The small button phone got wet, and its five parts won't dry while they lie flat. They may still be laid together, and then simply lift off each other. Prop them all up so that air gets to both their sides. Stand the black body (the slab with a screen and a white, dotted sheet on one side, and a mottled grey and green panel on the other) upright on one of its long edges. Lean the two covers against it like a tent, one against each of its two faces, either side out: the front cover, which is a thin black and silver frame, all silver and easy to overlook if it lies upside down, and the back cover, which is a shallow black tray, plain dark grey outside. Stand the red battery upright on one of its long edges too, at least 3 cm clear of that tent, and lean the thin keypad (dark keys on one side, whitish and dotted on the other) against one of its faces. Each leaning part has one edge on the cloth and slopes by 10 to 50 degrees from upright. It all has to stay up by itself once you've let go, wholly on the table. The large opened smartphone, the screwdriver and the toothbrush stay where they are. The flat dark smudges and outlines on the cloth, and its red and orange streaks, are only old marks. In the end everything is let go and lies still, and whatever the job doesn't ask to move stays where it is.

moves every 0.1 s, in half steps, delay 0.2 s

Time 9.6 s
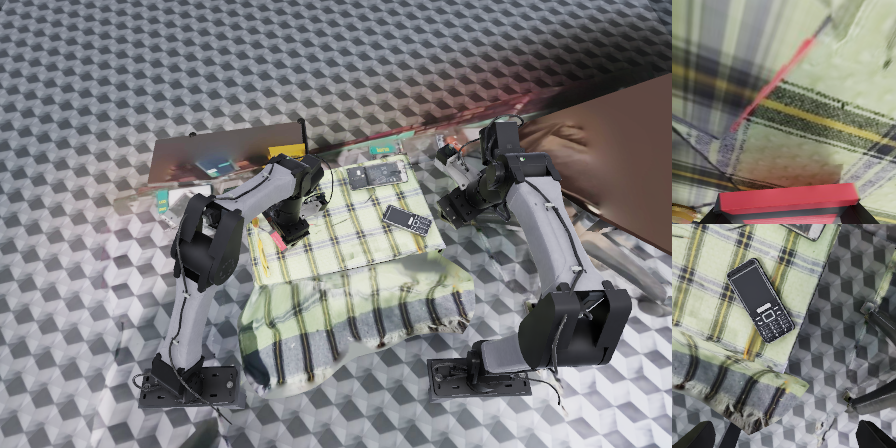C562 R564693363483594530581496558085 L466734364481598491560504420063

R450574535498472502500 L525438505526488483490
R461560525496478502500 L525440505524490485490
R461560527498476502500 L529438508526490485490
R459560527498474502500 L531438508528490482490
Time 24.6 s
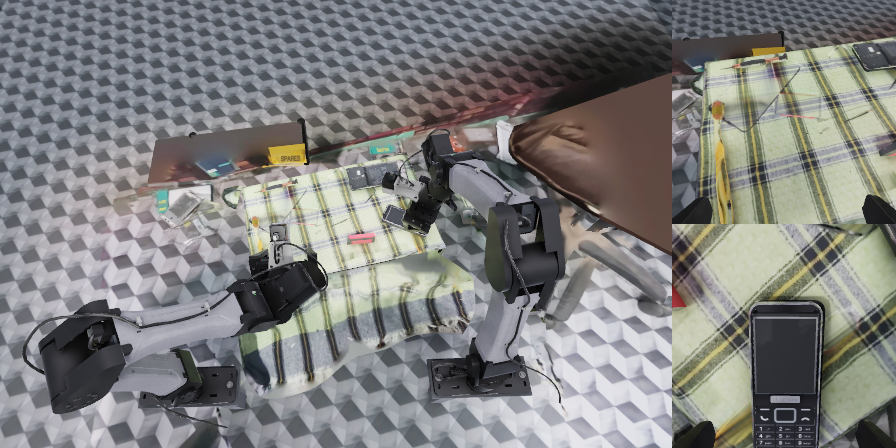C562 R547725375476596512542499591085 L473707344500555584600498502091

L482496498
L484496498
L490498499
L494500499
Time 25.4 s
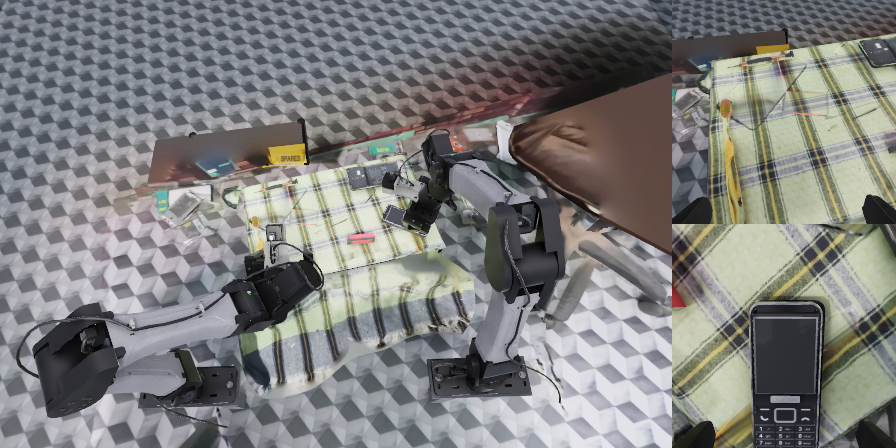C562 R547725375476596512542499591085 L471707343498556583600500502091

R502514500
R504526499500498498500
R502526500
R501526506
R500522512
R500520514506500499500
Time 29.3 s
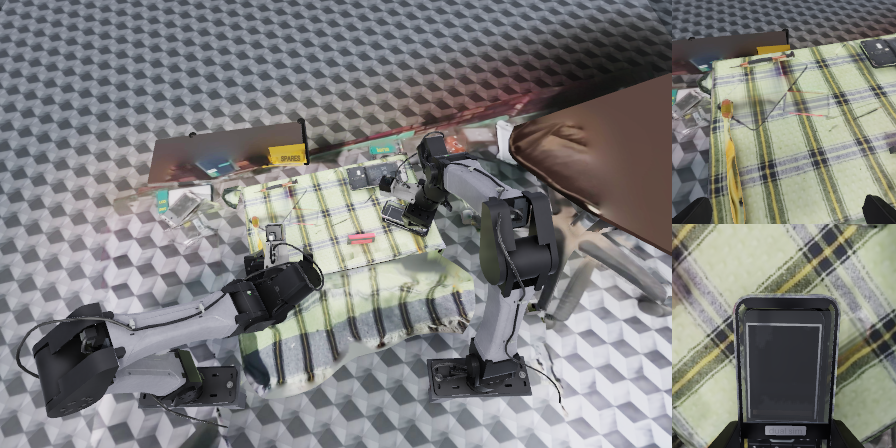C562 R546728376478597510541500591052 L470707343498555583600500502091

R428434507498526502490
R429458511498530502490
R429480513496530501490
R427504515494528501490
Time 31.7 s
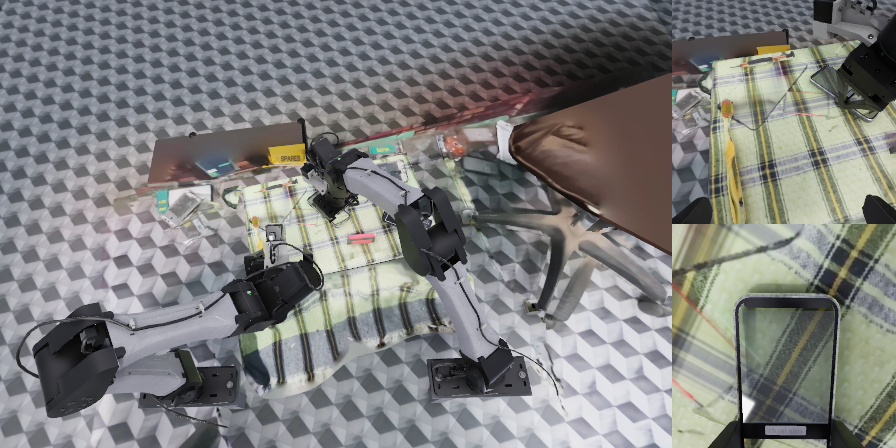C562 R496736384484598515571501570052 L470707343498555583600500502091

R495498521506506503490
R496502519506506503490
R498504516504506501490
R498504516504506501490
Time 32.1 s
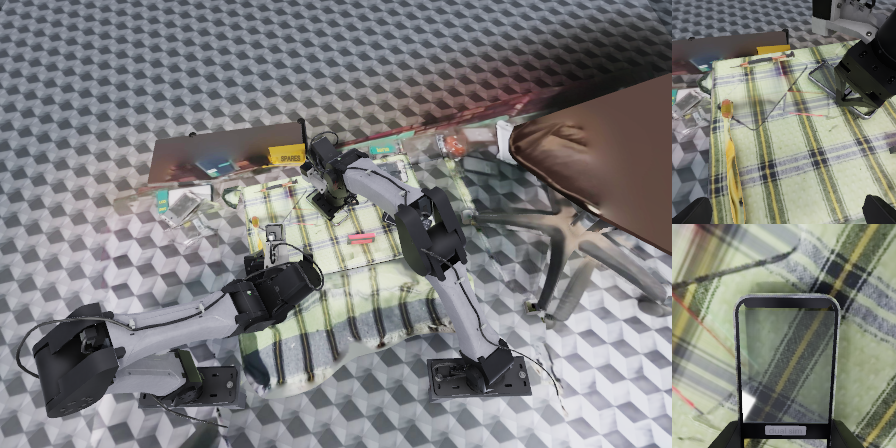C562 R496735385483597516571501570052 L470707343498555583600500502091

R500504514504506501490
R500502514504506501490
R500498514504506501490
R502500514504506501490
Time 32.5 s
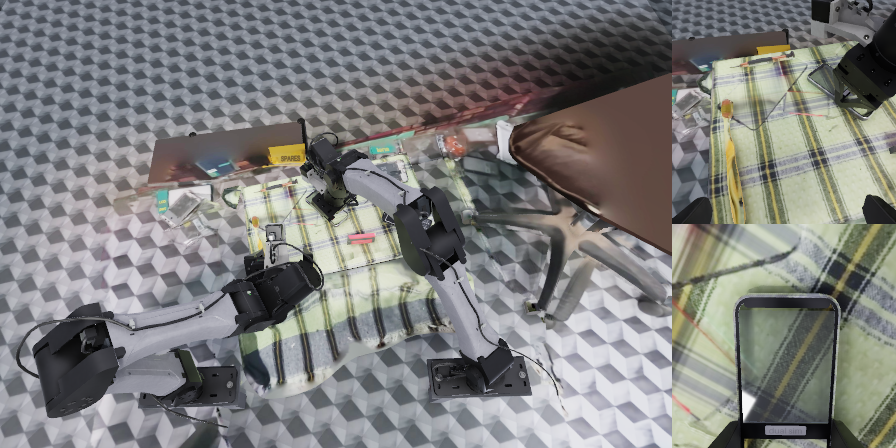C562 R495736385483597517571501570052 L470707343498555583600500502091

R502500512504506501490
R502500512504506501490
R501500506
hold
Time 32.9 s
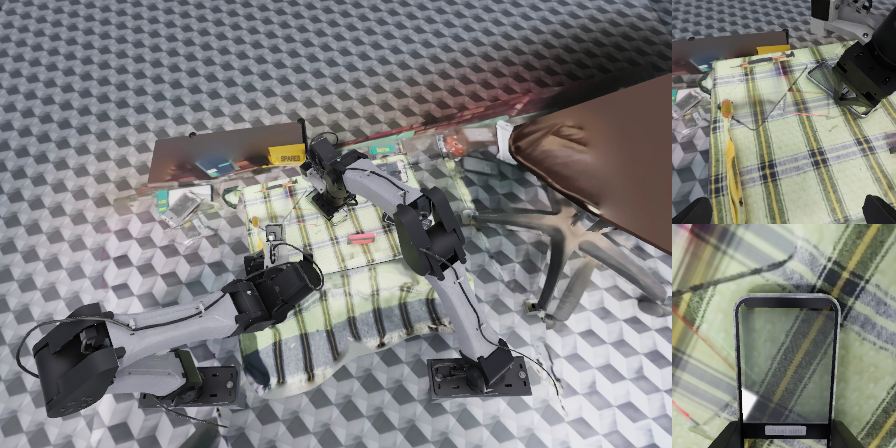C562 R495736386482597518572500569052 L470707343498555583600500502091

hold
hold
hold
hold
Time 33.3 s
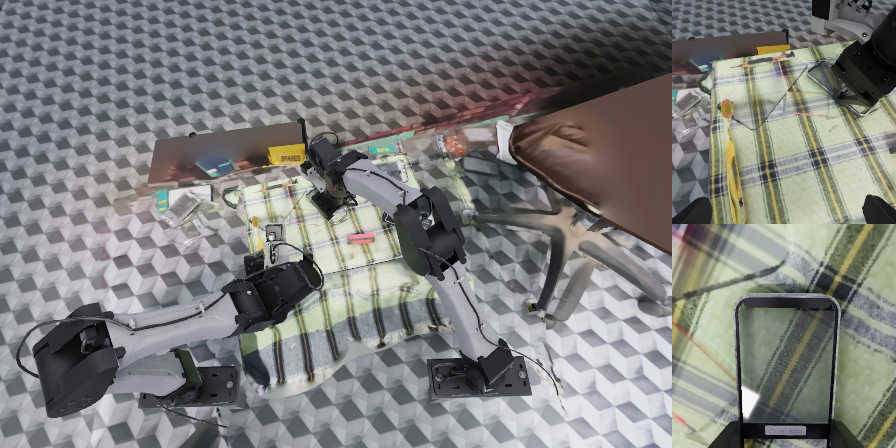C562 R495737387482597519573500568052 L470707343498555583600500502091

hold
R500498500500500500523
R500498500500500500523
R500498500500500500518
hold
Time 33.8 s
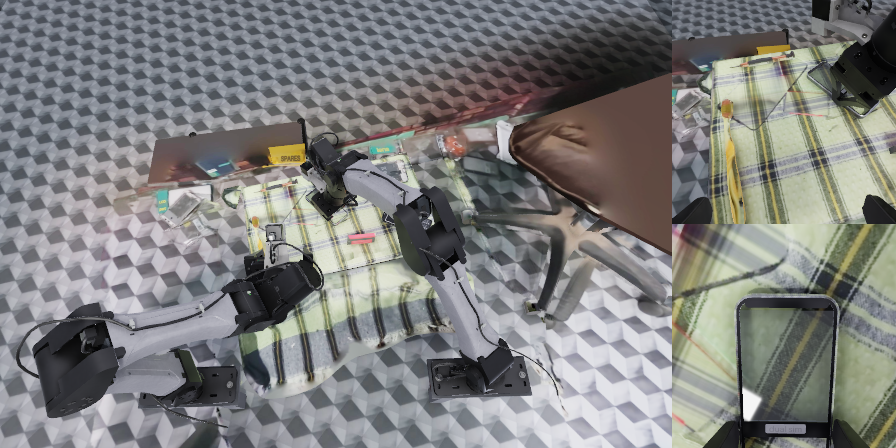C562 R495737387482597519573500568065 L470707343498555583600500502091

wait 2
R500490500
R502482498
R503468496
R507454493
R513430488
R514406486
R519398488496512501496
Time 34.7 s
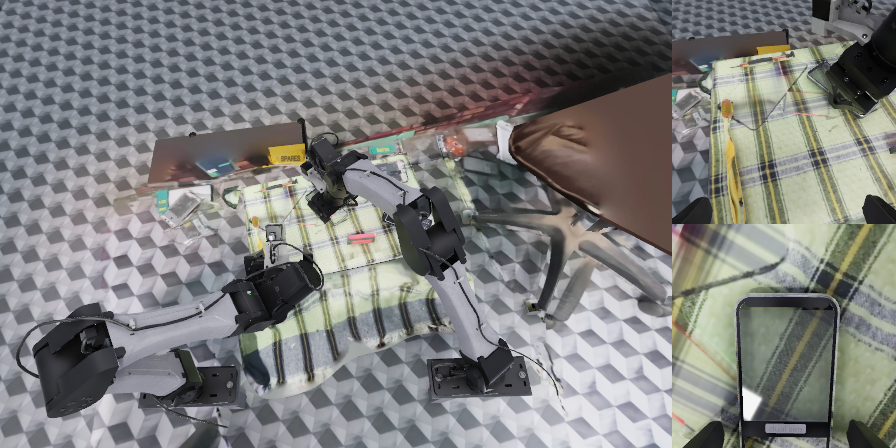C562 R495737387483597519573500568074 L470707343498555583600500502091

R521390493492526501500
R535396493488538502500
R557412485482546500500
R587434473475552497500
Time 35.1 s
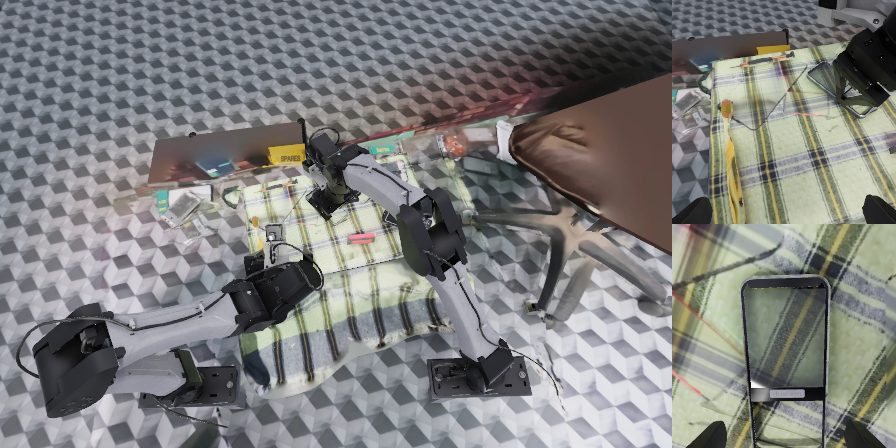C562 R497730385485598516577502564071 L471707343498555583600500502091

R601436467473552497500
R575434472482540500500
R574438466482536502500
R576448462482534502500
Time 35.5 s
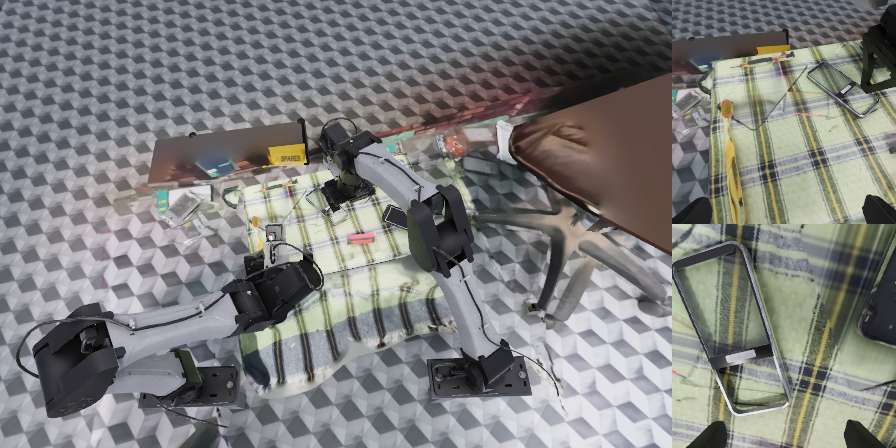C562 R507727385491599509590504543071 L471707343498555583600500502091

R571458457480530501500
R580460460480534503500
R584458461480536503500
R577460458480532504500
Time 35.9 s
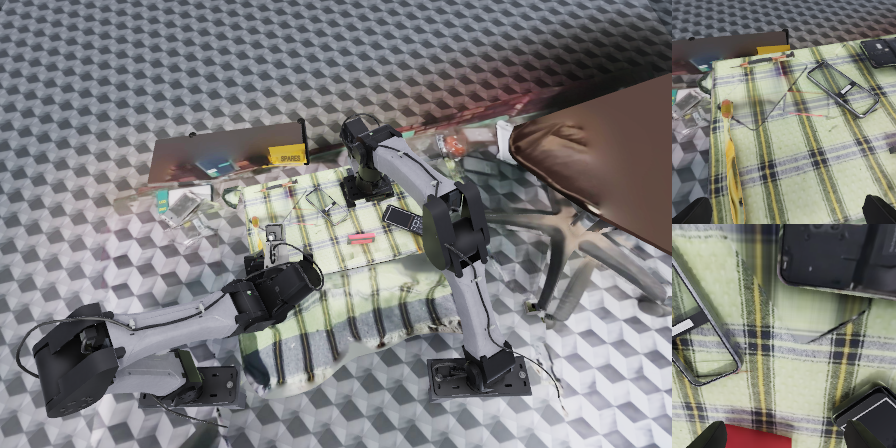C562 R519725383494600504596505527071 L471707343498555583600500502091

R578458460480534504500
R579462458478536505500
R569464457480532504500
R569468455478534505500
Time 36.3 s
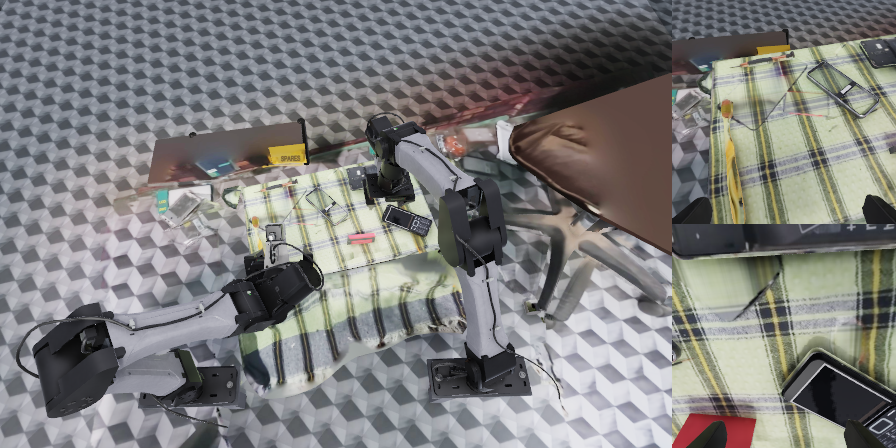C562 R532725381496600498599505509071 L471707343498555583600500502091

R563470454478534505500
R555468455478532505500
R549470458478530505500
R537470459480528504500
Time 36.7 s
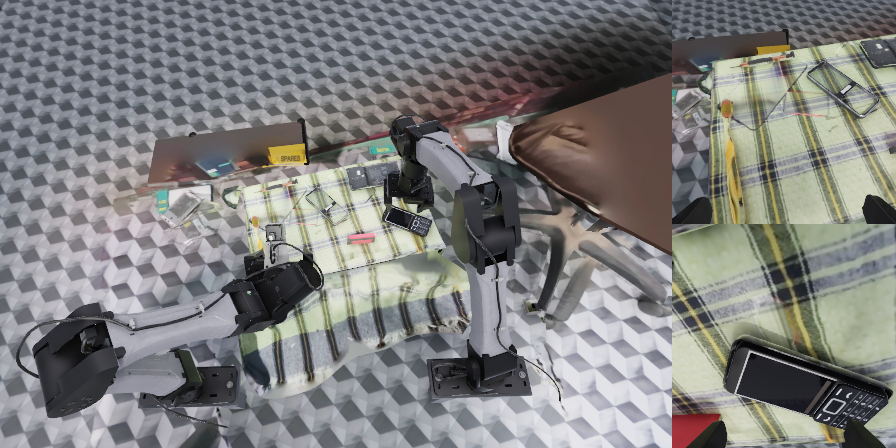C562 R543726378496599491600504491071 L471707343498555583600500502091

R529472458480526504500
R523474459480522504500
R517474462482518504500
R513478462480520504500
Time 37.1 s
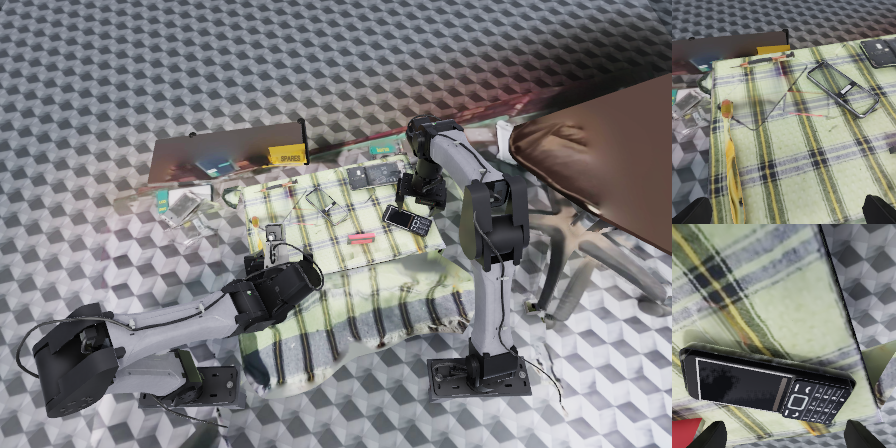C562 R550727377495599487597502478071 L471707343498555583600500502091

R511482462480522504500
R509486463478526505500
R509492463476528505500
R507492463476522505500
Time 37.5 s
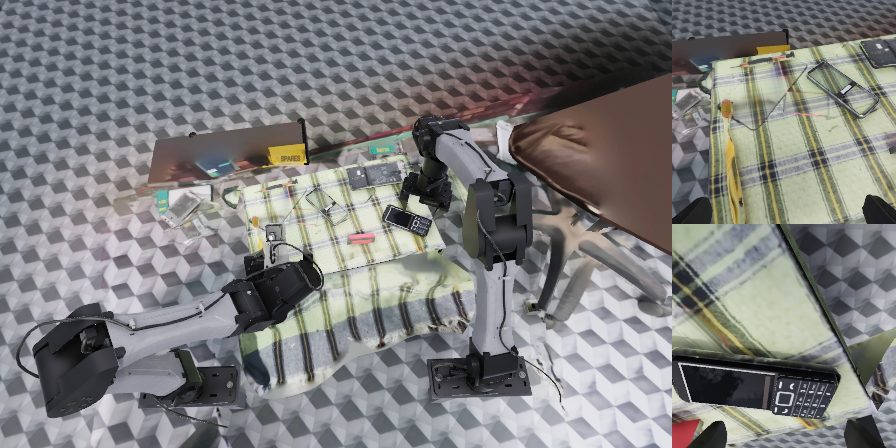C562 R553726376493599484595501469071 L471707343498555583600500502091

R504492465478514505500
R500492466480508504500
R498492468482506504500
R496492470482504504500
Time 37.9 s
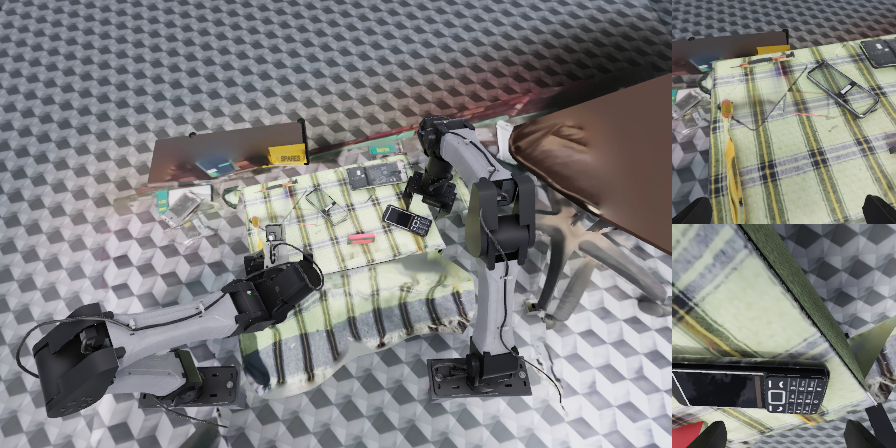C562 R554726376492598483592501461071 L471707343498555583600500502091

R496492470482504504500
R499492474484502504500
R500492482490502503500
R501490490494502503500
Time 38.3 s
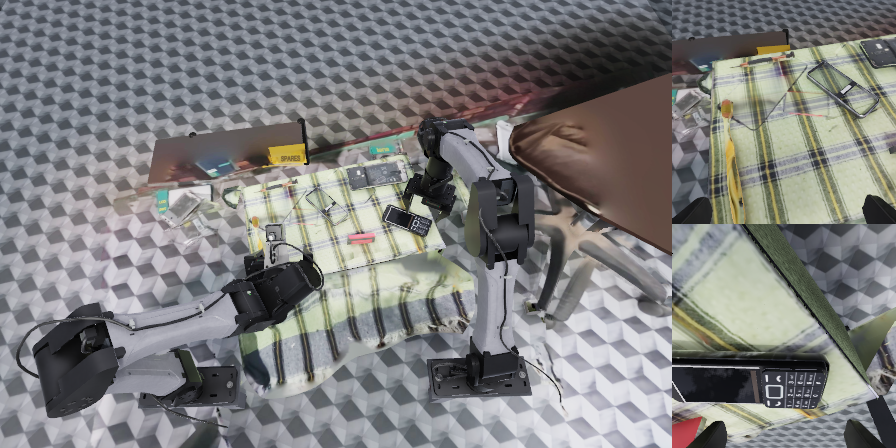C562 R554726374491597479591500460071 L471707343498555583600500502091

R501494494
R500494498
hold
hold
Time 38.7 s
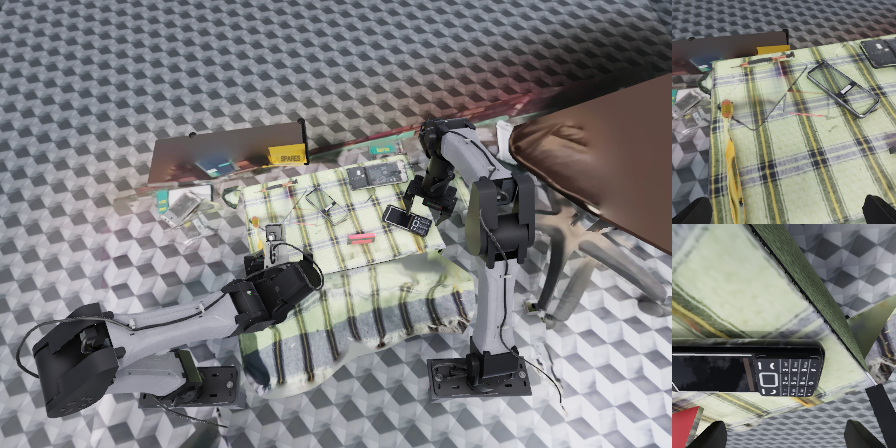C562 R554725372489596475591499459071 L471707343498555583600500502091

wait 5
R500514502502500500494
R500526500502500500494
R500530500
R500538500
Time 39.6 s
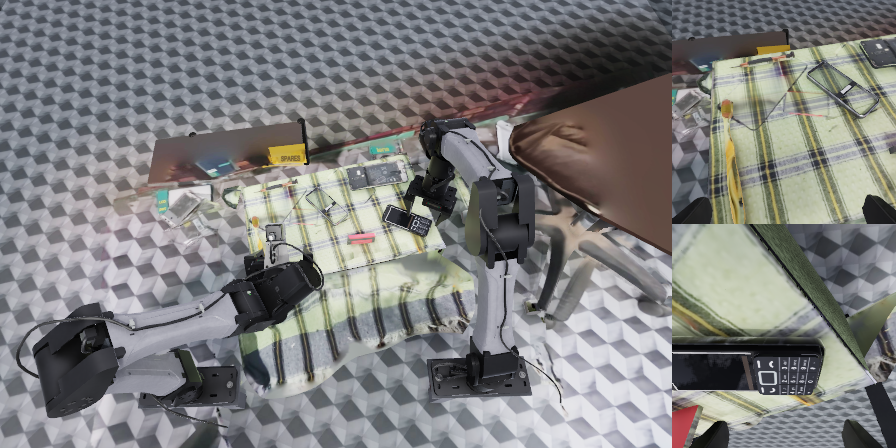C562 R554725372489596474591499459067 L471707343498555583600500502091

R500538502
R501540504
R501536504
R501538504
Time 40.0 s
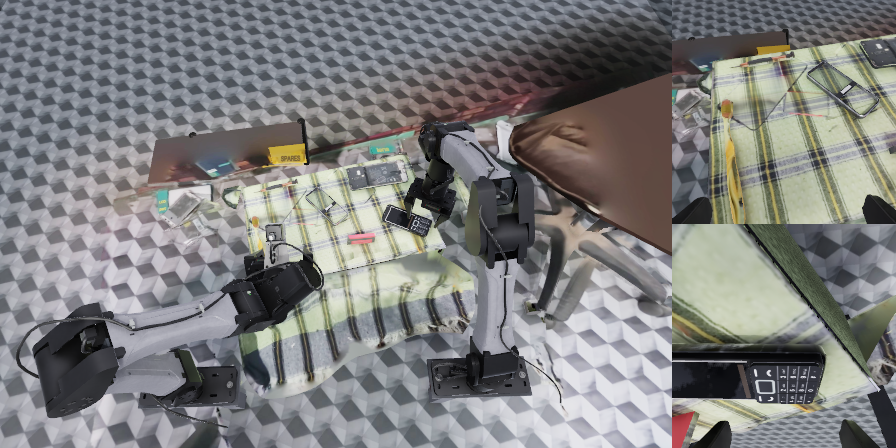C562 R554728371489596475591499459066 L471707343498555583600500502091

R500542502
R502544500
R502542498
R502540500
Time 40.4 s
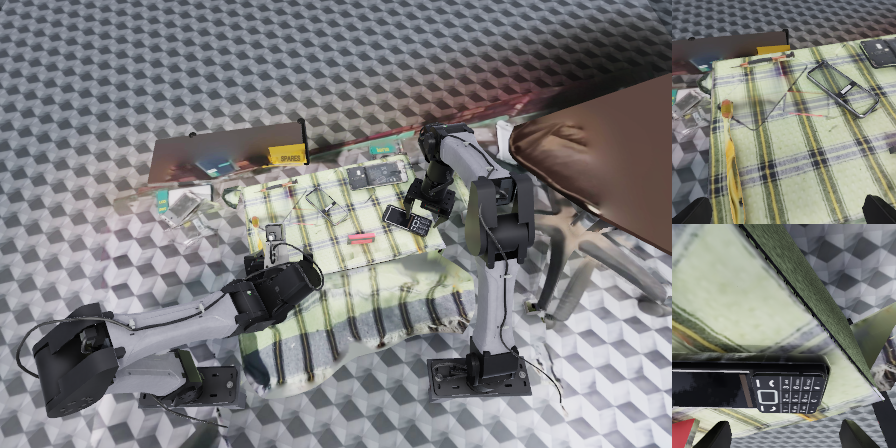C562 R554729372489596476591500458066 L471707343498555583600500502091

R502534500
R502532498
R502530498
R501530496
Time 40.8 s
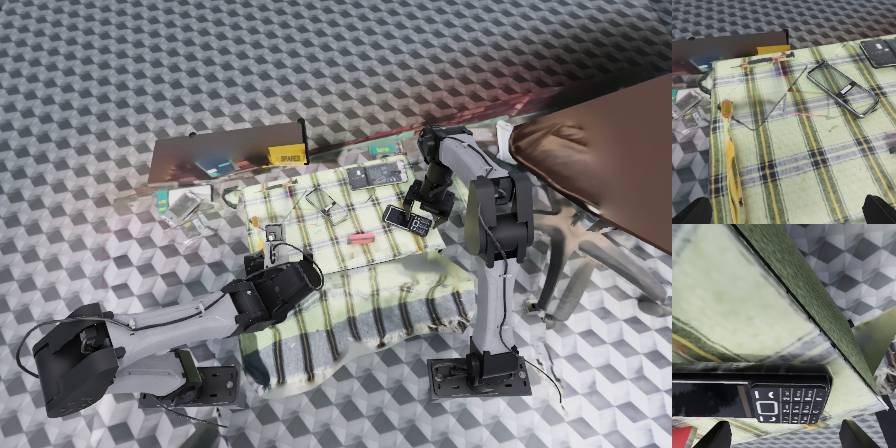C562 R554731372489596476591500458066 L471707343498555583600500502091

R502530498
R502524498
R502516500
R500506502
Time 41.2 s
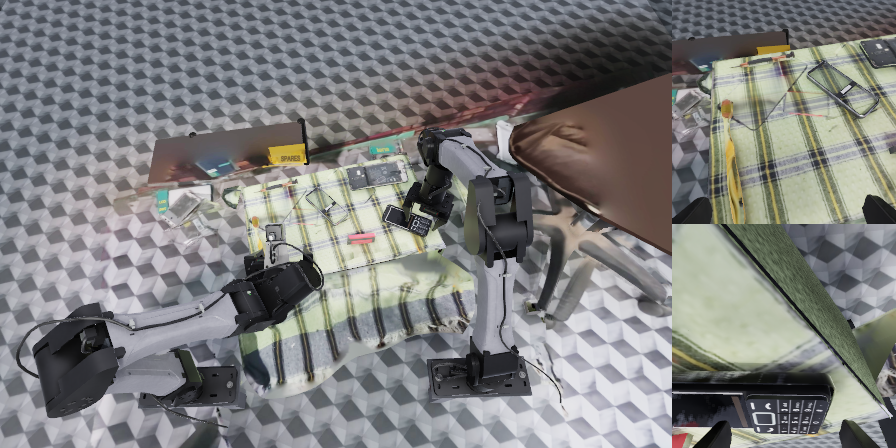C562 R554733371489596475591500458066 L471707343498555583600500502091

R500504502
R500504502
R500504502
R500504502
R500504502
R502504502
R500504502
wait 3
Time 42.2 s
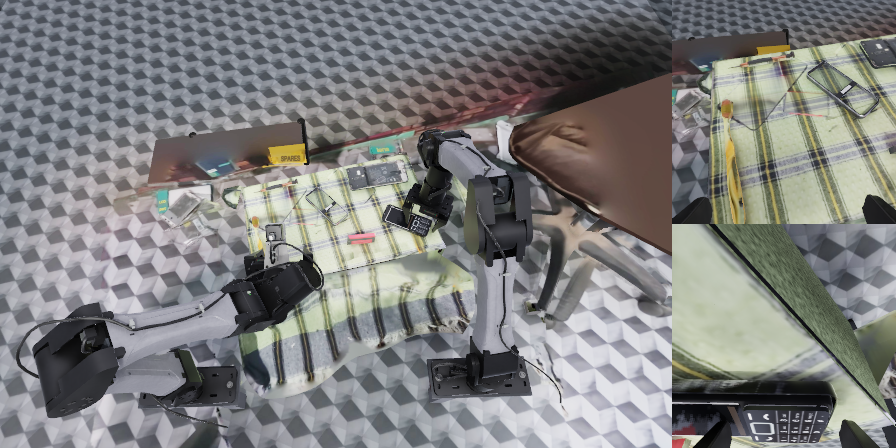C562 R554734371488596475591500458066 L471707343498555583600500502091

R500504502500498500460
R500504502500498500460
R506504497499498496476
R504502498498498496486
R504502498498498496486
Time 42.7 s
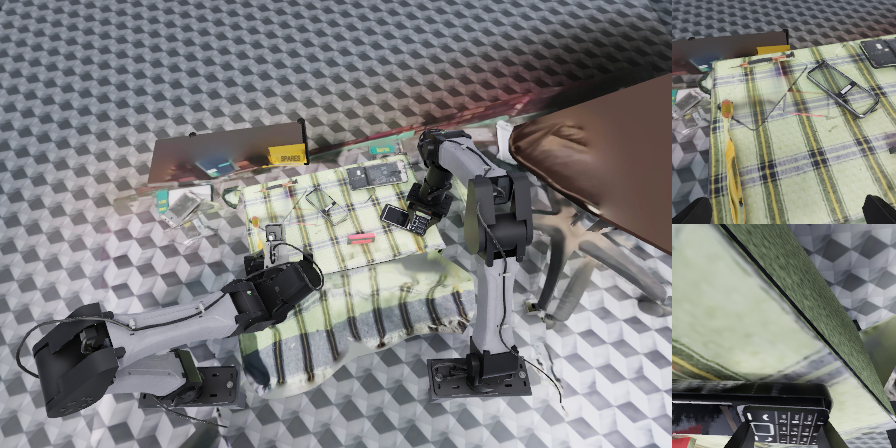C562 R553734372486596476591502458038 L471707343498555583600500502091

R504502498499498496486
R504492498
R506482497
R506462497
R506444497
R505442493503496496490
R499442490510494497490
R496444484518492498490
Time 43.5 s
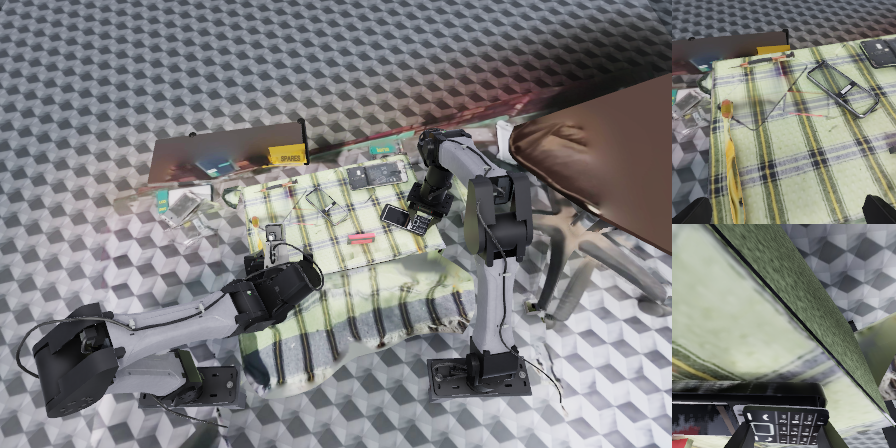C562 R554733372489596476591500458038 L471706343498555583600500502091

R496440480528490498490
R491434489540488499490
R484432504552486499490
R479430513559486501490
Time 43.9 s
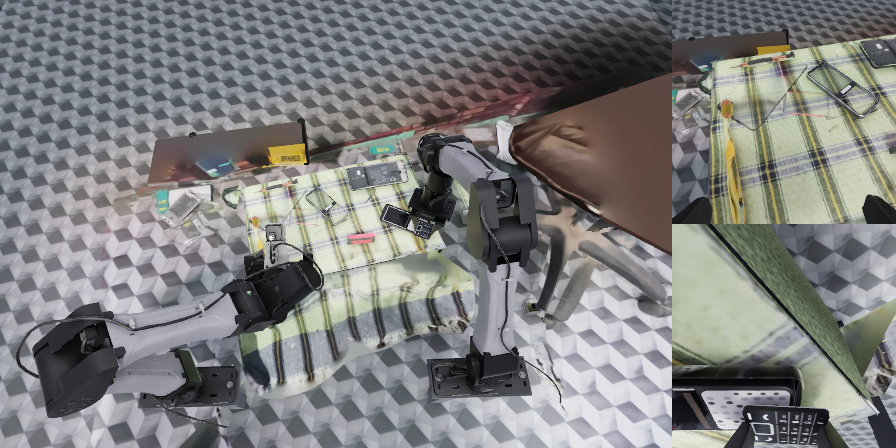C562 R556733367494597477592496461038 L471706343498555583600500502091

R476432515563484500490
R472434516564484500490
R470434518566484500490
R464434519568484499490
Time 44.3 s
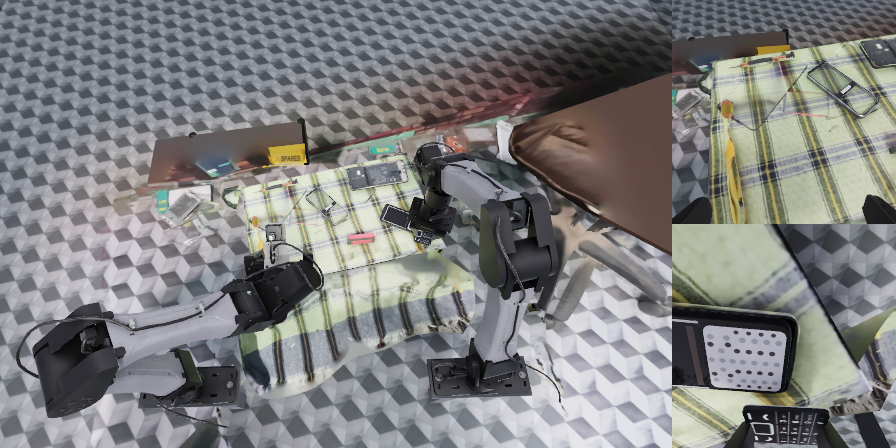C562 R554730362499600495595500468038 L471706343498555583600500502091

R458432521570484499490
R453430524572484499490
R451430524573486501490
R449428525573488503490
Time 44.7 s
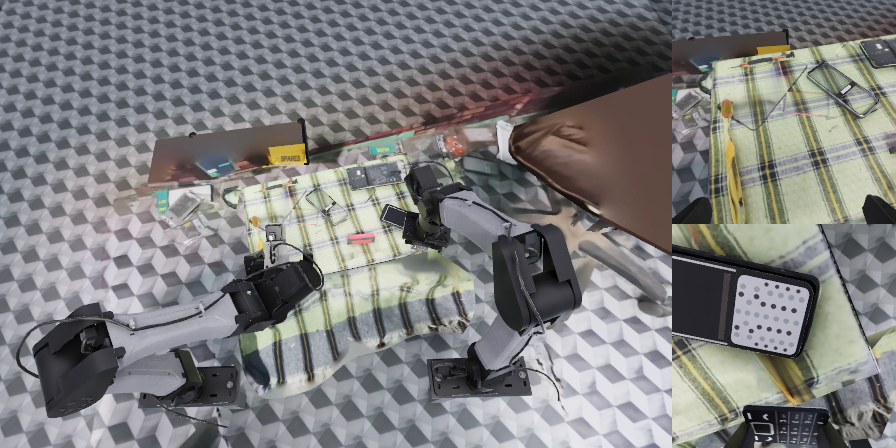C562 R551728357503598518598501478038 L471706343498555583600500502091

R447428525573490505490
R443426527573490505490
R441426528573490507490
R439426528574492509490
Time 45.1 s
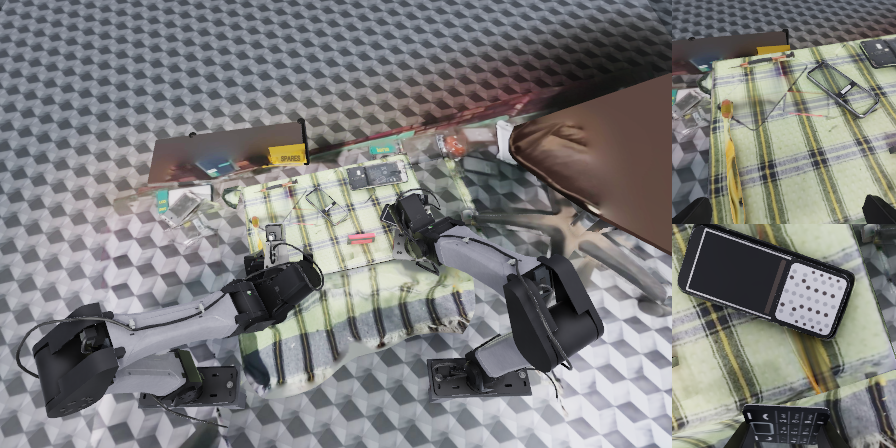C562 R545727353505591542600499491038 L471706343498555583600500502091

R437424528574492511490
R435422530574492513490
R435420530574492515490
R421424528565494516490
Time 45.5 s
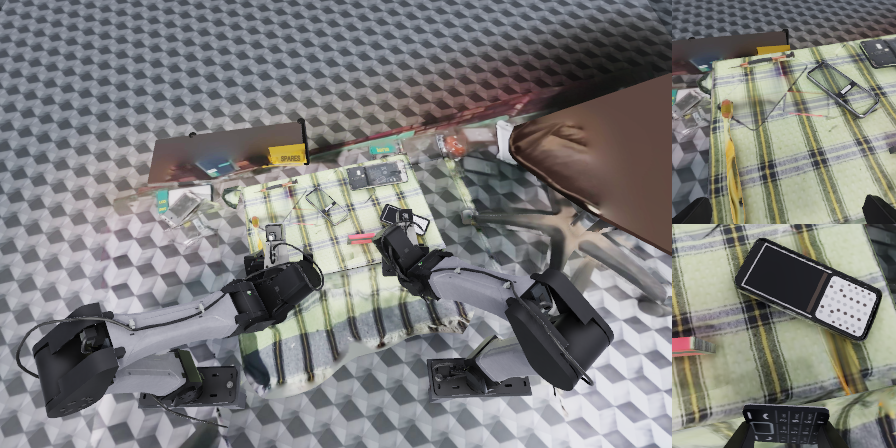C562 R538727350504578563600495501038 L471706343498555583600500502091

R406432524553496518490
R403454526538500517490
R413466529529504519490
R426456536525508525490
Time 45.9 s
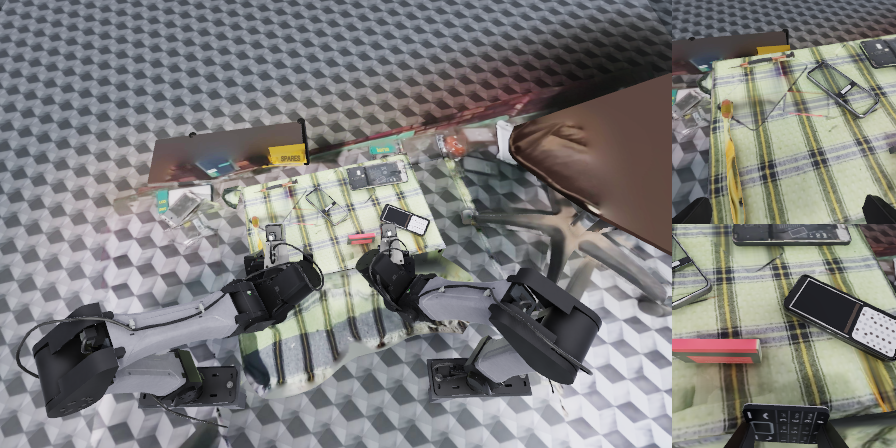C562 R529726349500563578599491508038 L471706343498555583600500502091

R435454543522508529490
R445458541520506528490
R449466541517506526490
R452464538517504524490
